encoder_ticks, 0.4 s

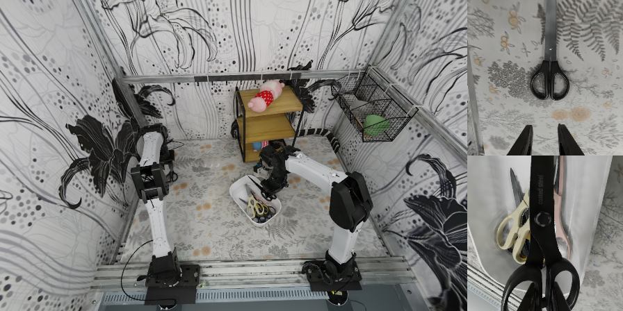R joints 32 108 88 -71 -12 -3, 279 -90 121, -10 18 -98, 57 -80 -20, 16. L joints 10 143 140 -88 -5 -2, 464 404 102, -1 10 -100, 20 -97 -10, 24. Camera -128 55 874, 65 0 -76, -2 -100 -3
2407,3272,3054,1242,1910,2011,16,2164,3675,3641,1050,1994,2027,24

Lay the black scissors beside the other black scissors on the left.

2407,3273,3057,1240,1904,2008,0,2164,3675,3641,1050,1994,2027,23
